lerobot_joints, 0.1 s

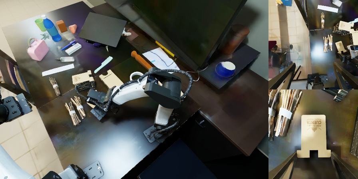R joints 46 93 48 -22 11 24, 266 -5 32, 42 15 -90, 33 -94 0, 88. L joints 14 77 98 -84 6 10, 273 278 303, 47 0 -89, 3 -100 2, 94. Camera -111 23 767, 45 -29 -85, -53 -85 1
{"right_j1.pos": 45.7, "right_j2.pos": 92.6, "right_j3.pos": 48.3, "right_j4.pos": -21.6, "right_j5.pos": 11.5, "right_j6.pos": 24.2, "right_grip.pos": 93, "left_j1.pos": 13.9, "left_j2.pos": 77.2, "left_j3.pos": 98.4, "left_j4.pos": -84.3, "left_j5.pos": 6.4, "left_j6.pos": 10.4, "left_grip.pos": 100}

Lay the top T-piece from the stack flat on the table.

{"right_j1.pos": 46.1, "right_j2.pos": 96.4, "right_j3.pos": 47.8, "right_j4.pos": -15.4, "right_j5.pos": 15.2, "right_j6.pos": 28.1, "right_grip.pos": 81, "left_j1.pos": 13.9, "left_j2.pos": 77.2, "left_j3.pos": 98.4, "left_j4.pos": -84.3, "left_j5.pos": 6.4, "left_j6.pos": 10.4, "left_grip.pos": 100}
